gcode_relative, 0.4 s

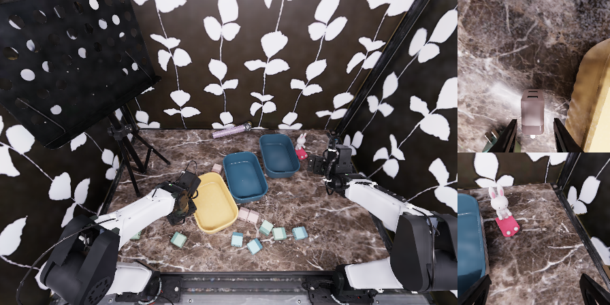R 420 -342 152, 76 -28 -58, -26 -96 11, 94. L 237 236 53, 20 15 -97, 56 -83 -2, 41. Camera -59 59 789, 64 -1 -77, 0 -100 1

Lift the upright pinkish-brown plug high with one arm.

T2 G91 G1 X0.6 Y1.4 Z-7.2 A0.0 B0.0 C0.0 S40.2
